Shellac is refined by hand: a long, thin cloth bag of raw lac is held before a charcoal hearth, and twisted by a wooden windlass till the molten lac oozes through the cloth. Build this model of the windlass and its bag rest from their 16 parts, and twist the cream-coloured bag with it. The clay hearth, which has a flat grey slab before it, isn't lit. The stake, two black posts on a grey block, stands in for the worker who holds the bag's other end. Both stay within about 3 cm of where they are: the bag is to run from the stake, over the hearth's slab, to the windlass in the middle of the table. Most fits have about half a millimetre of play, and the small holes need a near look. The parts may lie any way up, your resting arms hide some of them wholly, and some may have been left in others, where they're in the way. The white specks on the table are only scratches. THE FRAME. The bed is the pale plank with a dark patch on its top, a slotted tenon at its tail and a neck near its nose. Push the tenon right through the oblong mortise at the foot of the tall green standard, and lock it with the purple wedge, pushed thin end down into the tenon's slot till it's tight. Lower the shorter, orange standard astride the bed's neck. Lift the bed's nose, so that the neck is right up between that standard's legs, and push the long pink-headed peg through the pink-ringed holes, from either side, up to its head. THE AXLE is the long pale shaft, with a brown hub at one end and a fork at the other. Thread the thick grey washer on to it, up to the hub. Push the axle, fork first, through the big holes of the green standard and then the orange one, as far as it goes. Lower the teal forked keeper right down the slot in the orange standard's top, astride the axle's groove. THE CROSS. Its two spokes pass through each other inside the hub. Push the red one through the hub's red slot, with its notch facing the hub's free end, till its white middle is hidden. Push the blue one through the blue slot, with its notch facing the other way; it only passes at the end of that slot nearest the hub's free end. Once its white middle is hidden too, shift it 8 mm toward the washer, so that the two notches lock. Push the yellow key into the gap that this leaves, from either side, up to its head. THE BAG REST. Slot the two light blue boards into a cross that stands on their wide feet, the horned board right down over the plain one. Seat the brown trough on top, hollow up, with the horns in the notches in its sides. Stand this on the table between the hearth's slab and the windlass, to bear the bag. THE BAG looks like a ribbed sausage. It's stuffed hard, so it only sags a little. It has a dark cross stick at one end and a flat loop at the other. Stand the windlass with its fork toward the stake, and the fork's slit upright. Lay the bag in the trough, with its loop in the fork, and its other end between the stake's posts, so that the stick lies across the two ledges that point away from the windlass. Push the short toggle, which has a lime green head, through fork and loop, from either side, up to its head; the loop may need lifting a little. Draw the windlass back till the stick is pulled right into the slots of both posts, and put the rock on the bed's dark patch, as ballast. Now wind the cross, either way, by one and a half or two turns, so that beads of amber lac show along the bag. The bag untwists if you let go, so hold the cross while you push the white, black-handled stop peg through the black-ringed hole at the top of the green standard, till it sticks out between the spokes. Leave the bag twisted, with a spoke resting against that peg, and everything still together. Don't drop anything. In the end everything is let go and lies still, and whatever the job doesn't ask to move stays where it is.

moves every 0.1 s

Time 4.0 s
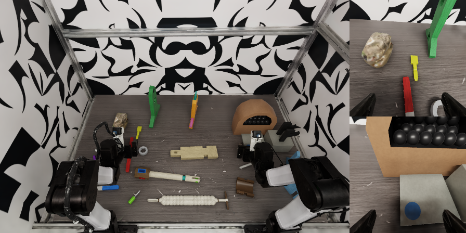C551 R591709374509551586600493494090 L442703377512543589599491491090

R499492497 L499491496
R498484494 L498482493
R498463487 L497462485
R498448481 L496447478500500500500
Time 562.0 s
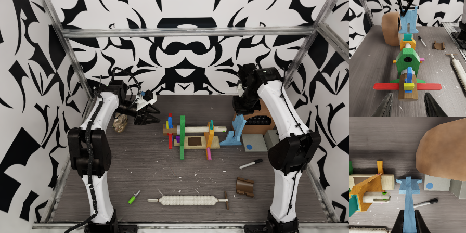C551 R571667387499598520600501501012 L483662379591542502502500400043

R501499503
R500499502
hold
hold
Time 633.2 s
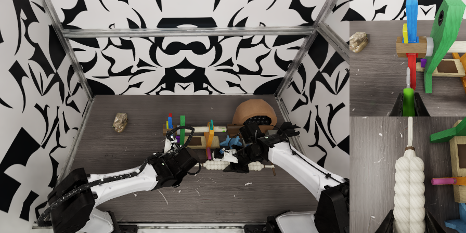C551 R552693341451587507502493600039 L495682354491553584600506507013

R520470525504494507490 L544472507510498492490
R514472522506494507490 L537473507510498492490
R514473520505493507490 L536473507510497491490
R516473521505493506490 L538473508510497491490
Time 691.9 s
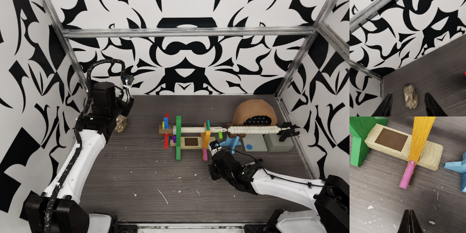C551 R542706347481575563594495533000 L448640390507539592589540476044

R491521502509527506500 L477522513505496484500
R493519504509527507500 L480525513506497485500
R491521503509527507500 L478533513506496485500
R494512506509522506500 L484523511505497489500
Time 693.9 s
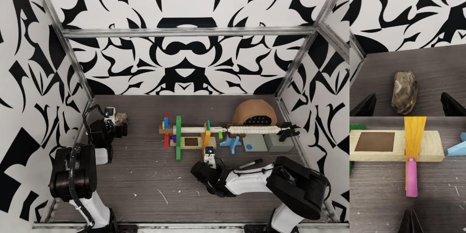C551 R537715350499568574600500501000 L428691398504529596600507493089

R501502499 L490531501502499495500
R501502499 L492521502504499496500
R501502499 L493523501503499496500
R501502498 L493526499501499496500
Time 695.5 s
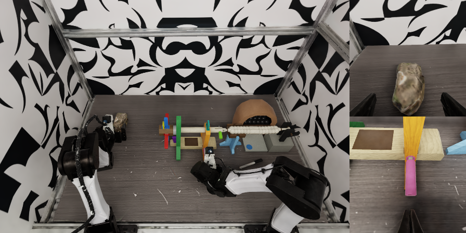C551 R537716350499568573600499501000 L424702400504523597600500496089

L498513496
L499510496
L500506497
L500503499
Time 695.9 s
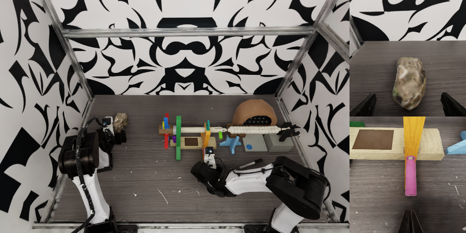C551 R537716350499569573600499501000 L424705399504525597600499496089

hold
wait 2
R501499502
R502499505501501501500
R502498509
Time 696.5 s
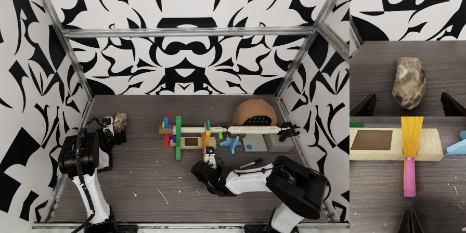C551 R538716350500569573600500501000 L424705399504525597600499496089

R501497511501501501500
R499497509
R497498508
R497500506
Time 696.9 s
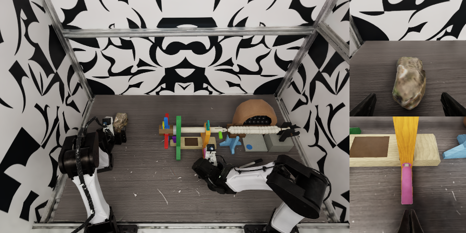C551 R538715353500568573600500499000 L424705399504525597600499496089

R498501506
R498501506
R498500506
R497500507
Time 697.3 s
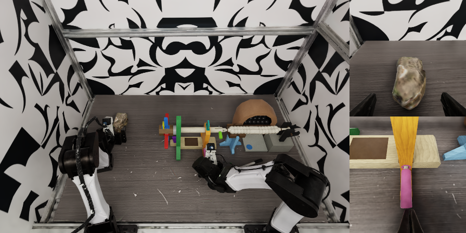C551 R539715354500569573600500499000 L424705399504525597600499496089

R497500506
R497500506
R497500507
R497499508
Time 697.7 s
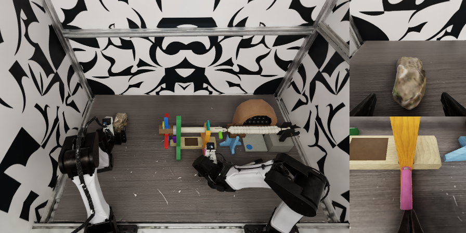C551 R539715355500569572600500500000 L424705399504525597600499496089

R497499507
R497499505
R497499504
R497499504
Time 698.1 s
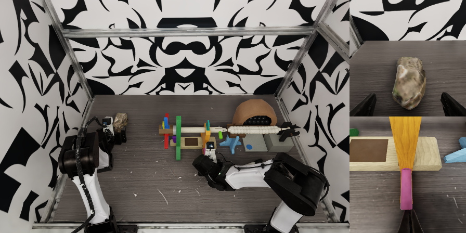C551 R539715355500569572600500500000 L424705399504525597600499496089

R497499504
R497499503
R498498502
R498498502
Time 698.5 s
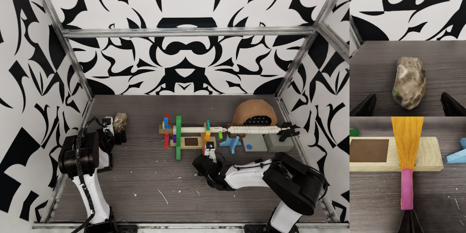C551 R538716356500569573600500500000 L424705399504525597600499496089

R498498502
R498498502
R499498502
R499498502
R499498501
R499498501
R499498501
R499498501
R499498501
hold
R499497496 L502511510500501501500
R499496491 L504522520499502501500
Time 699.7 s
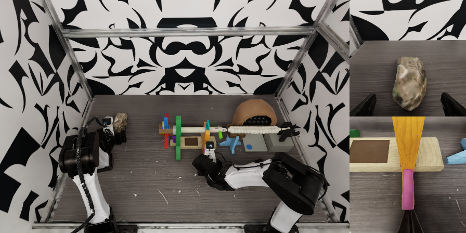C551 R538715356500568573600500500000 L423707400504526596600499496089

R499496489 L505523522
R506490479499498498514 L505512513
R514485469498495496508 L505499506
R530483465495490492518 L505494503
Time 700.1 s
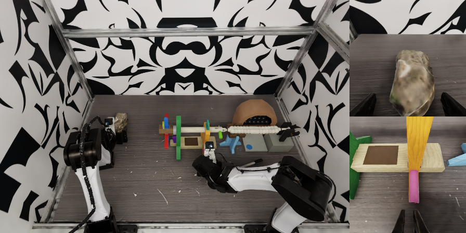C551 R536709353494566575600504504011 L423713404505528596600499496089

R544490464492486487511 L504494503
R541502470490486485508 L504495502
R542507471488483482518 L505495502
R542509469487478480518 L504496502
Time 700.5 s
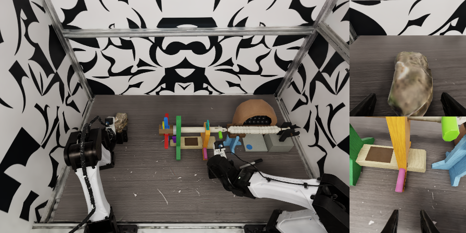C551 R546701349490567573599498515033 L424713404505527596600499495089

R546510469486475479509 L502497502
R543510471485472479500 L500497501
R537517474483470479500
R533523475482469478500
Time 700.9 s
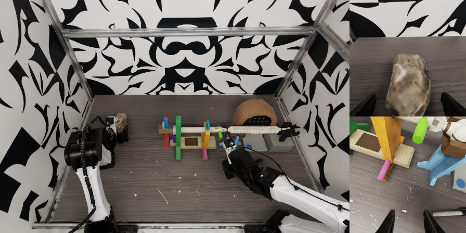C551 R559697347487573567593486533037 L424712404506526596600500494089

R528524477482468480500
R523520480483467482500
R518515485484466485500
R515513489485466486500
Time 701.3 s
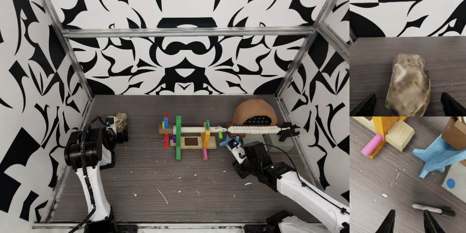C551 R570699348486582555580476555037 L424712404506526596600500494089

R514516489485466486500
R514517487484466487500
R514516487484467488500
R514514487484468489500
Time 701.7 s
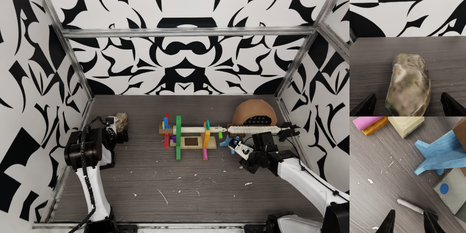C551 R577701352486589544560472575037 L424712404506526596600500494089

R514514487484468489500
R514514485484468490500
R514514485483469490500
R514513484483469490500
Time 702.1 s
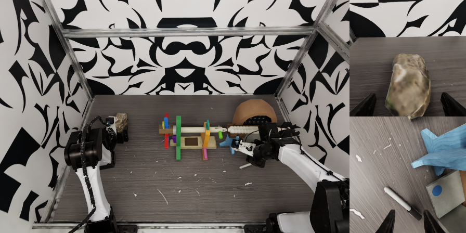C551 R583702356489594533535473590037 L424712404506526596600500494089

R514512484483470490500
R515512482482471490500
R517513482482471490500
R518513481481472489500
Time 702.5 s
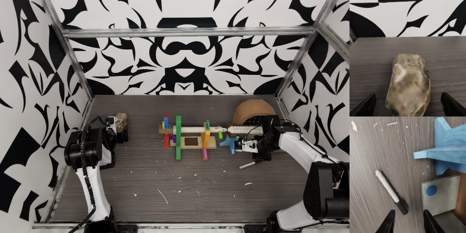C551 R589703360493597523508477597037 L424712404506526596600500494089

R518512480481474490500
R515511479482476491500
R512510477483480493500
R506509474485485495500
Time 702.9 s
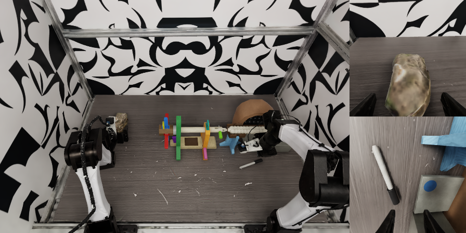C551 R595704363500599516486484598037 L424712404506526596600500494089

R504509474485488497500
R504508475485489497500
R505508477485490497500
R505509477485490497500
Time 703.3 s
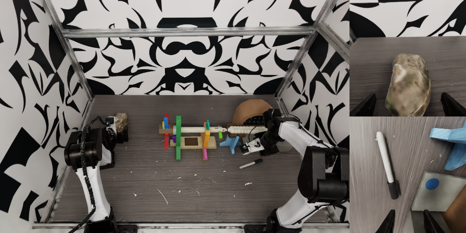C551 R597704364504599513476488596037 L424712404506526596600500494089

R505509476485490497500
R503509476486492498500
R500508475487494499500
R498507474487496501500
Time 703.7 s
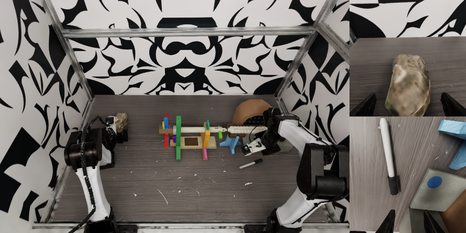C551 R599705365507599512469491595037 L424712404506526596600500494089

R497507474488498501500
R496507474488498502500
R496507473488499502500
R496507475489499502500
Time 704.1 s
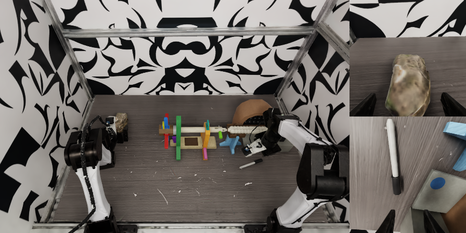C551 R599705363507599509468494595037 L424712404506526596600500494089

R496507479490500502500
R496506483492500502500
R497505488495500502500
R497502492497500501500
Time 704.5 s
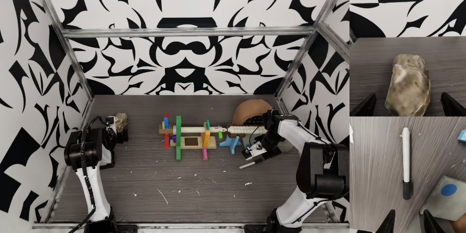C551 R598706359506600502468500595037 L424712404506526596600500494089

R498501496
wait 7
R500499502
R500499502
R500499502
R501499502 L501502506
L501503510
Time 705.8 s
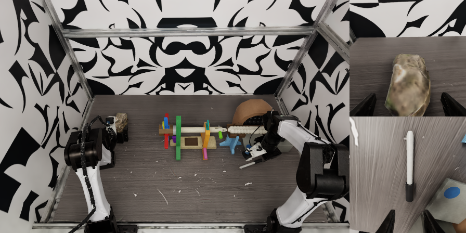C551 R598707358506600500468501595037 L424712405506526596600500494089

L501504514
L501505513
L502511510
L502517508496500499500
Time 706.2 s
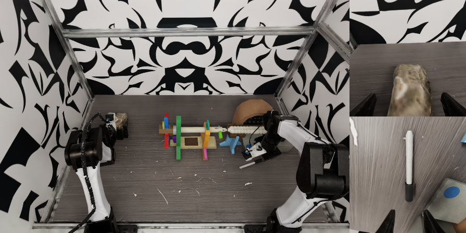C551 R598707358506600501468501595037 L424709408506523597600501494089

L502519509496500499500
L502519510496500499500
L502518509497500499500
L502518506497500499500
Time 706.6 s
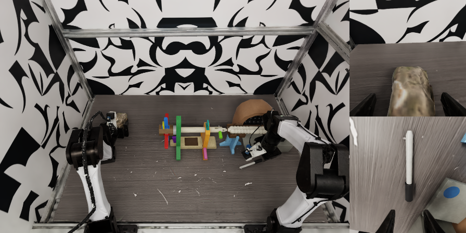C551 R598707358506600501468501595037 L424710411506524597600501494089

L502517503497500499500
L502515502497500499500
L502514502497500499500
L502514502497500499500
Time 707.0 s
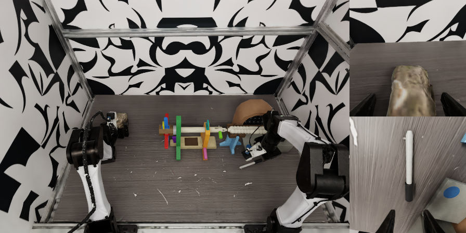C551 R598707358506600501468501595037 L424711411506525597600500493089

L502514502
L501512501
L500509500
L500503500
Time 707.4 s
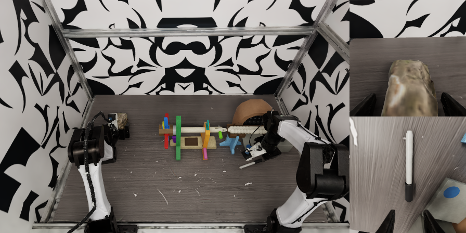C551 R598707358506600501468501595037 L425714411507527596600500493089

hold
hold
hold
L500499501500500500466
L500499501500500500466
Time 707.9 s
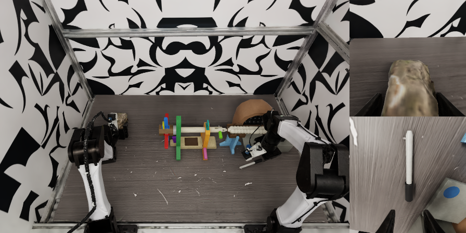C551 R598707358506600501468501595037 L425714411507527596600499493070

L500499500500500500483
L498499500500500500489
L499499500500500500489
L499499500500500500489
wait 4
L500497500
L500495500
L500488500
L500482500
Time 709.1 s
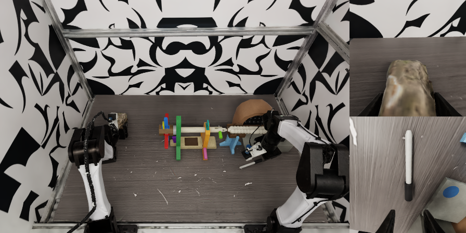C551 R598706358506600501468501595037 L425714412507528596600499493068

L500477500
L500471500
L500472501504500501490
L500472502506500501490
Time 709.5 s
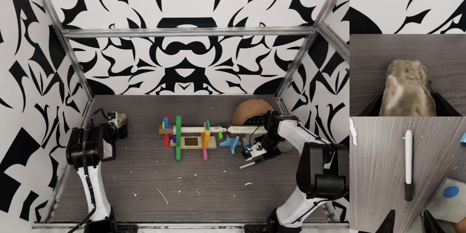C551 R598706358506600501468501595037 L425714411507533594600498494067

L500472503507500502490
L499473503508500502490
L499473503508500502490
L499473503508500502490
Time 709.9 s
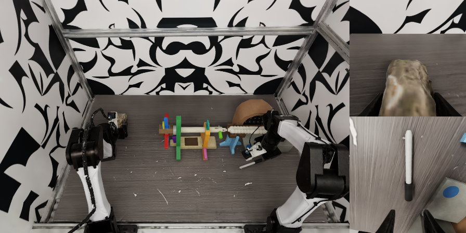C551 R598706358506600501468501595037 L425714411507534594600497494067

L500473503508500502490
L499474504508500502490
L499474506509500502490
L499477507508500502490
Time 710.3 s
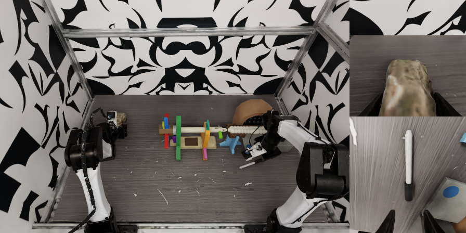C551 R598706358506600501468501595037 L425711410506533594600498494067

L499482506507500501490
L499486505506500501490
L499490504505500501490
L500492503504500501490
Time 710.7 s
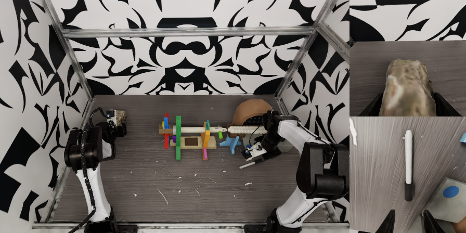C551 R598706358506600501468501595037 L425708411506529596600499494067

L500495502
L500498501
hold
hold
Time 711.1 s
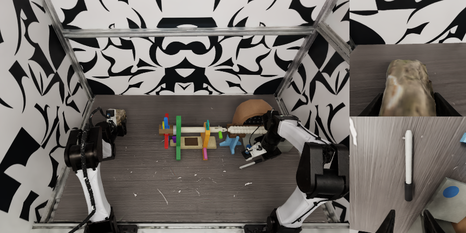C551 R598706358506600501468501595037 L425707411506527596600500494067

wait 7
L507497492
L514493484
L522487474
L528482469
L529479468500499499490
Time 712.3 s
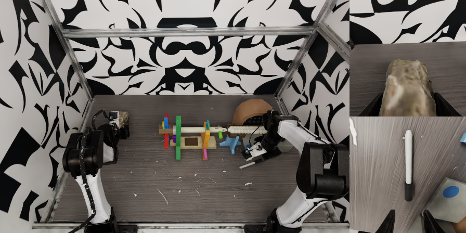C551 R598706358506600501468501595037 L431702404506527596600500493067

L520486477
L517490476499497498490
L517495473497497498490
L520497465496496498490
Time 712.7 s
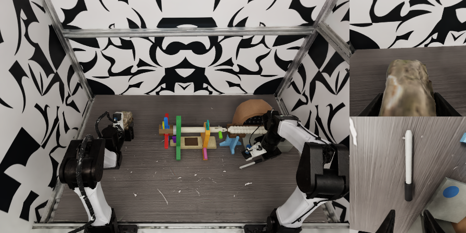C551 R598706358506600501468501595037 L439695397506524597600501494067

L517498473496498498490
L518497474496498499490
L517499472495497499490
L519501465493496499490
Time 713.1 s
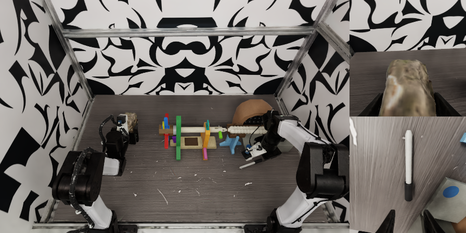C551 R598706358506600501468501595037 L446688389507522597600501493067

L515506473493496499490
L515506474493496499490
L514508472492495499490
L516507465491495500490
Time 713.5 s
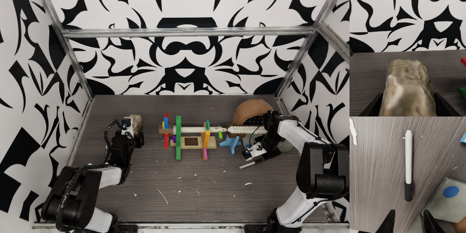C551 R598706358506600501468501595037 L454683381507521598600499493067

L513509472492496500490
L511508473492495500490
L511511472490494501490
L513511466489493502490
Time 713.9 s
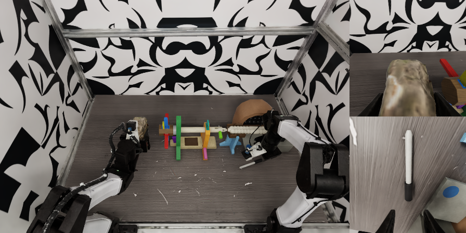C551 R598706358506600501468501595037 L462676373508520598600498492067

L510513472490495502490
L508514473490494503490
L507516473490493504490
L511512468490492504490
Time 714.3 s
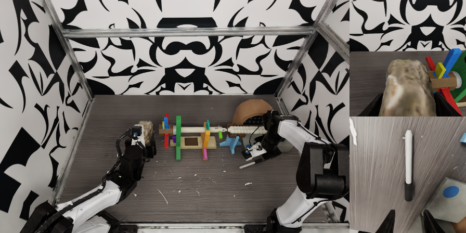C551 R598706358506600501468501595037 L470673364509521597600496492067

L509510475491494504490
L506506477492492504490
L507501477493491504490
L511495472494491504490
